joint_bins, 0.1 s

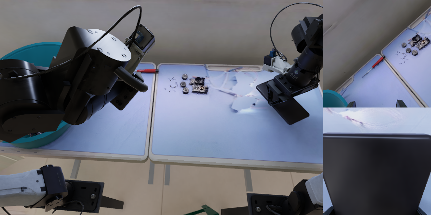R joints -2 106 78 -68 0 -29, 313 -319 77, -9 0 -100, 46 -89 -4, 77. L joints -57 63 65 -45 -35 3, 240 110 282, 80 -20 -56, -49 -76 -42, 45. Camera -30 8 618, 47 7 -88, 7 -100 -4

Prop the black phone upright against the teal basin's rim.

132 128 131 126 127 136 98 124 130 125 133 125 133 125
